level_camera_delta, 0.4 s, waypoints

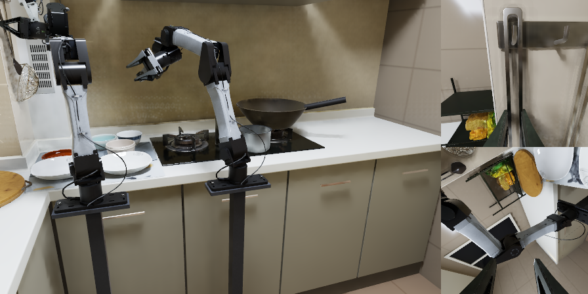R -306 112 1167, -75 33 -58, 52 83 -20, 49. L -723 -46 1161, -97 -18 -19, -19 0 98, 17. Camera 467, 0 32 95, 100 0 0

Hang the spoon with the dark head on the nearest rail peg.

R500500500500500500501 L500515500501500500483
